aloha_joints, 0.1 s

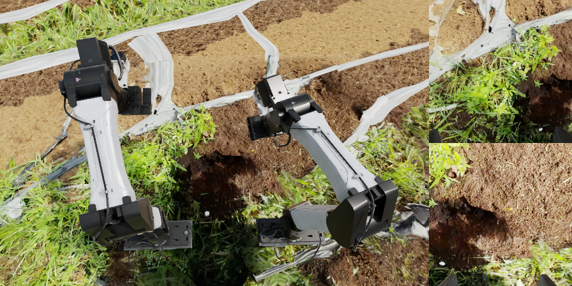R joints 21 72 68 -63 4 8, 269 -119 552, 39 8 -92, 20 -98 0, 67. L joints 13 77 99 -84 7 11, 276 252 674, 49 -2 -87, -1 -100 1, 95. Camera -162 44 1237, 49 -2 -87, -3 -100 1
[0.226, 1.336, 1.720, -1.459, 0.126, 0.194, 1.00, 0.365, 1.260, 1.185, -1.092, 0.066, 0.143, 0.71]

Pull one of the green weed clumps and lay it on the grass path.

[0.226, 1.336, 1.720, -1.459, 0.126, 0.194, 1.00, 0.475, 1.317, 1.126, -0.974, 0.109, 0.227, 0.70]
